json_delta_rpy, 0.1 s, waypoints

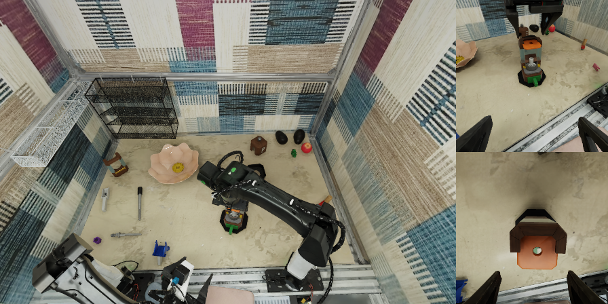R 217 -88 197, 26 -6 -96, -26 -97 -1, 70. L 5 27 190, 81 -48 -33, -51 -86 -1, 90. Camera -132 -73 893, 64 -1 -77, -3 -100 -1

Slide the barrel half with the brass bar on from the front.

{"right": {"position": {"x": -9.1, "y": -2.0, "z": 6.5}, "rotation": {"roll": -0.5, "pitch": 1.9, "yaw": 0.0}}, "left": {"position": {"x": -0.2, "y": 0.4, "z": -0.4}, "rotation": {"roll": 0.5, "pitch": -0.5, "yaw": 0.0}, "grip": 0.97}}
